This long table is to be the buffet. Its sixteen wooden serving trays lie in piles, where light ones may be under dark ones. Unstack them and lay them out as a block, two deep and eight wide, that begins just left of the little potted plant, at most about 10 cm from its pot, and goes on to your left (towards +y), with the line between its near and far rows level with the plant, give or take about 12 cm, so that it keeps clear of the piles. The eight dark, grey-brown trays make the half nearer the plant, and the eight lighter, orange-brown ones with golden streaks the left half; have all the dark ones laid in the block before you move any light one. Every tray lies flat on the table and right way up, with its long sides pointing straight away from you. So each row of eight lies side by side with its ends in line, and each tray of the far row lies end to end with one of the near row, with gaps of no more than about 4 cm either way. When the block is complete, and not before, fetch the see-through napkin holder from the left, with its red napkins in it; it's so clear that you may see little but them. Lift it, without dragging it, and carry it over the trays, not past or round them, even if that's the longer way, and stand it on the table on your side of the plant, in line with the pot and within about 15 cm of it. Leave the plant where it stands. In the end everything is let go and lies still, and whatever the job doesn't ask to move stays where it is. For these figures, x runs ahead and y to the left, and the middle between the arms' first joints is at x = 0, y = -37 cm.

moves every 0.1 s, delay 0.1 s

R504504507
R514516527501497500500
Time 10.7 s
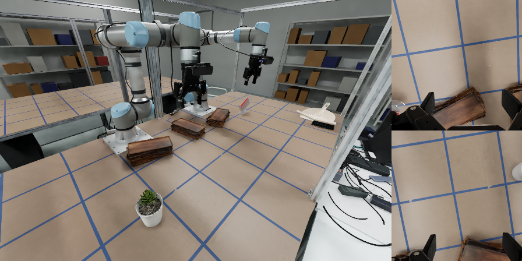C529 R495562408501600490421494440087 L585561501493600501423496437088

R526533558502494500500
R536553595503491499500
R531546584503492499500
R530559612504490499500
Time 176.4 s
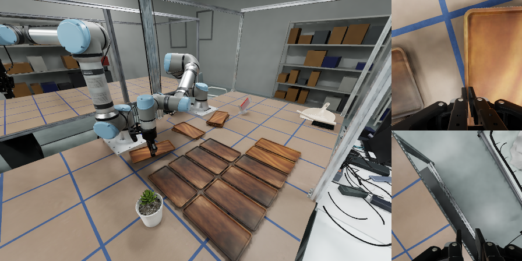C529 R258562446499600499473501596022 L443637418500600500446500584006

L627500469500472500494
L659500471500465500494
L620500481500474500494
L658500486500466500494
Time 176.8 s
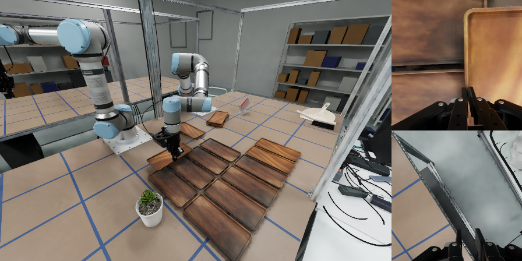C529 R258562446499600499473501596022 L476637410500600500426500568006

L623500492500473500494
L667499500501464500494
L630499503501472500494
L674499515501462500494
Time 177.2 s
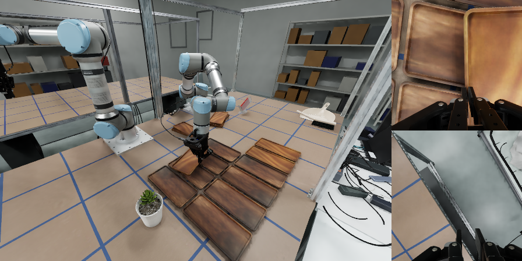C529 R258562446499600499473501596022 L511637407500600500412500547006

L635500516501470500494
L601500514500478500494
L636500529500470500494
L606500525500476500494
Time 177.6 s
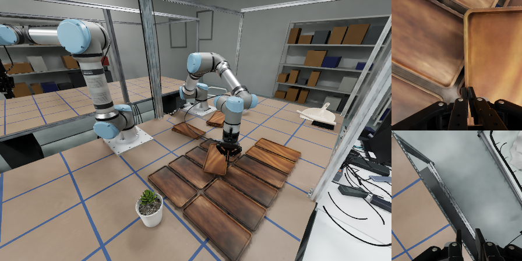C529 R258562446499600499473501596022 L544636410499600501403499523006

L656499547500465500494
L624499540500472500494
L660499564500462500494
L623499552500471500494
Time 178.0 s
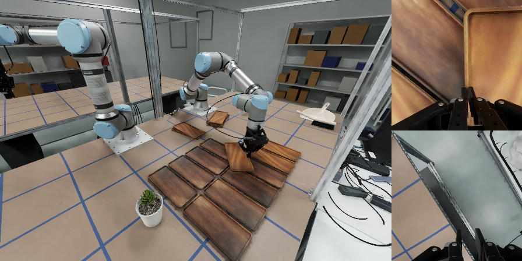C529 R258562446499600499473501596022 L576636419499600500400499498006

L651499576500463500494
L614499561500472500494
L635498583500465500494
L600499566500474500494
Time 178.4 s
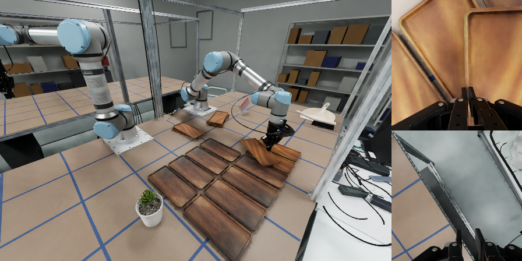C529 R258562446499600499473501596022 L609636434499600500404499471006

L615498585500468500494
L585499566500476500494
L595498580500473500494
L594498587500472500494
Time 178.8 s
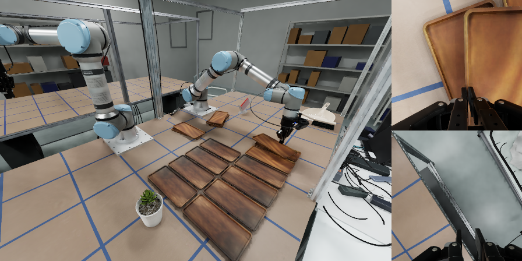C529 R258562446499600499473501596022 L635636452499600500414500449006

L573499570500478500494
L566499568500479500494
L548499552500484500494
L532499536500489500494
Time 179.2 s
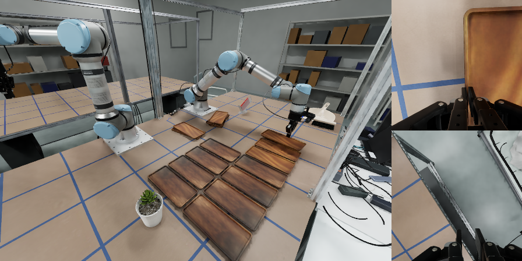C529 R258562446499600499473501596022 L654635470500600500426500433006

L520500523500493500494
L510500512501496500494
L504500506
L502500503
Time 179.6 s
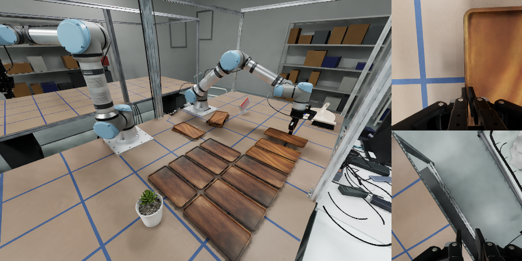C529 R258562446499600499473501596022 L660635477500600500431500428006

hold
hold
hold
hold
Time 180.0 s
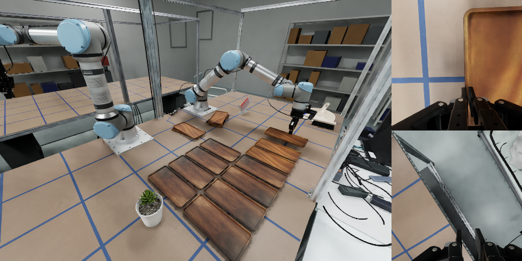C529 R258562446499600499473501596022 L661635478500600501431500427006

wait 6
L499505500
L499510500
L499514500
L499517500
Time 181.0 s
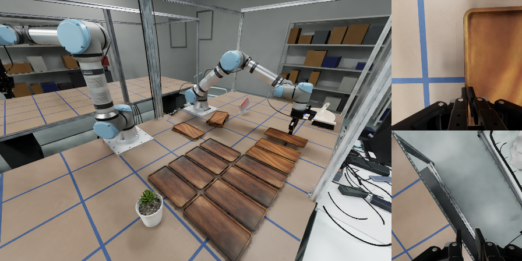C529 R258562446499600499473501596022 L661636478500600501431500427006

L499515500
L500515500
L500514500
L500512500
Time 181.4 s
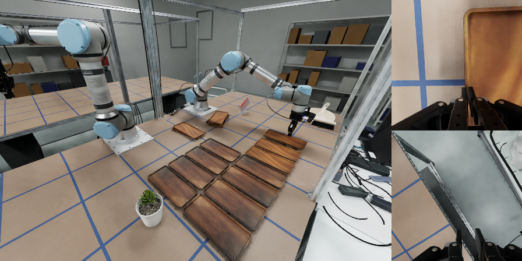C529 R258562446499600499473501596022 L661640478500600501431500427006

L499511500
L499509500
L499508500
L499506500
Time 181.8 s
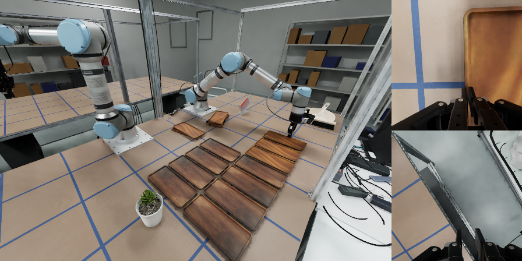C529 R258562446499600499473501596022 L661642478500600501431500427006

L499505500500500500516
L499503500500500500516
L499502500500500500516
L500502500500500500516
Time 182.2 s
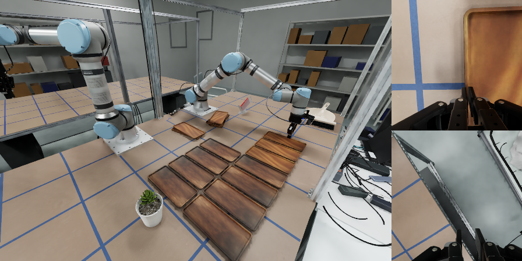C529 R258562446499600499473501596022 L661643478500600500431500427009

L499499500500500500510
L500497500
L499491500
L500485500
L500479500
